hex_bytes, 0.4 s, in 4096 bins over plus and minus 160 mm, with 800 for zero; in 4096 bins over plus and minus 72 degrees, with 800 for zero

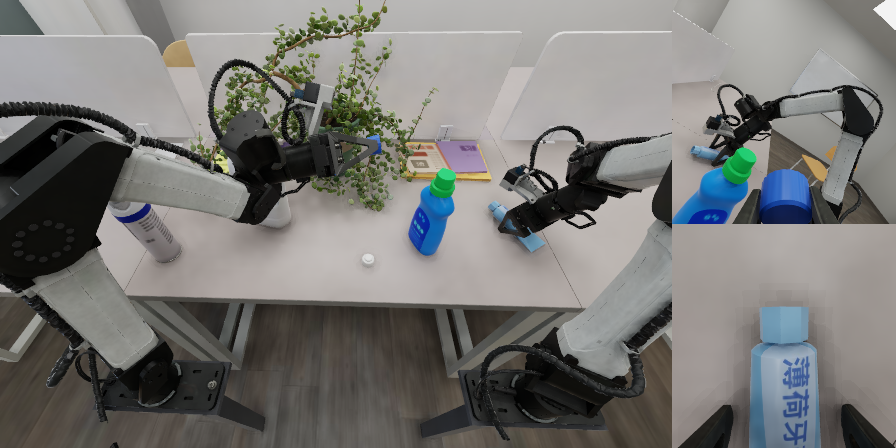R 434 532 446, -20 91 36, 88 0 48, 71. L 52 268 390, 98 -19 6, -7 -59 -80, 30. Camera 548, -1 77 64, 100 1 0

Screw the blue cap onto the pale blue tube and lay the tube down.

8087FC803804809800E92800800800800800800CA5
